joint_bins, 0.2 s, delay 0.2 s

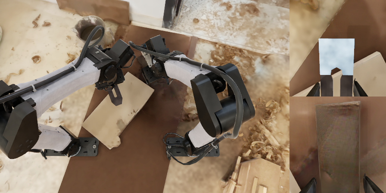R joints 25 96 49 -23 -1 -4, 306 -80 20, 30 18 -94, 50 -87 0, 64. L joints -38 87 57 -52 -14 -60, 246 90 81, 26 12 -96, 39 -92 -1, 44. Camera -48 -40 780, 31 -1 -95, 0 -100 1

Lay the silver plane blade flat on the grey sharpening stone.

120 117 135 111 126 121 177 128 128 128 128 128 128 0
